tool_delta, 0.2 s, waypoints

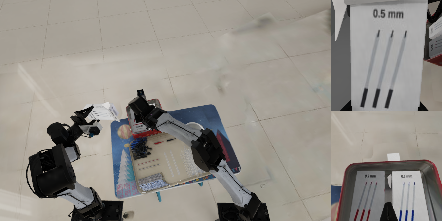R -116 863 580, -21 68 70, 96 2 27, 0. L -326 779 509, 55 2 83, 30 93 -23, 62. Camera 966, 0 83 56, 100 0 0

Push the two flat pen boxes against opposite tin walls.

R479500511499495497500 L500500500500500500459
